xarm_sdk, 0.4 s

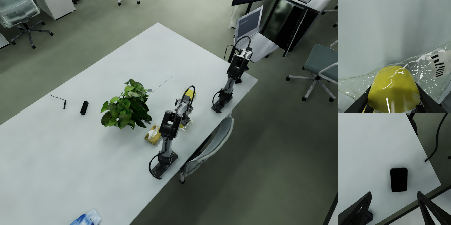R 68 -601 95, 11 -17 -98, -57 -82 8, 93. L 113 35 45, -1 0 -100, -100 0 1, 63. Camera -266 579 1314, 34 -37 -86, -74 -68 0
right.set_servo_cartesian([68.1, -601.1, 94.5, 175.1, -10.8, -33.9])
right.set_gripper_position(844)
left.set_servo_cartesian([113.4, 35.1, 44.7, 179.4, -0.2, -89.8])
left.set_gripper_position(578)

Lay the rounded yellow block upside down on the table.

right.set_servo_cartesian([56.3, -611.7, 77.0, 171.6, -8.7, -34.8])
right.set_gripper_position(850)
left.set_servo_cartesian([114.1, 33.2, 47.1, 179.6, -0.9, -89.7])
left.set_gripper_position(520)
